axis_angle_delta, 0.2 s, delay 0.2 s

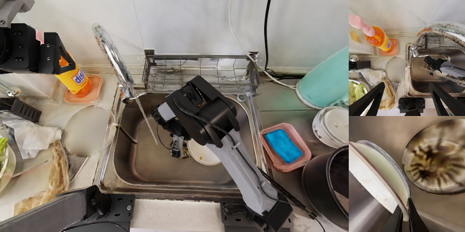R 284 -55 54, 2 -51 -86, 30 82 -48, 10. L 277 274 520, 47 -2 -88, 1 -100 2, 92. Camera 53 3 750, 44 3 -90, 3 -100 -1

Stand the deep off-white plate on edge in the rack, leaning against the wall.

right position: -1.5 0.3 5.6; rotation: 0.54 -0.44 -0.72 14.1; gripper: 0.0
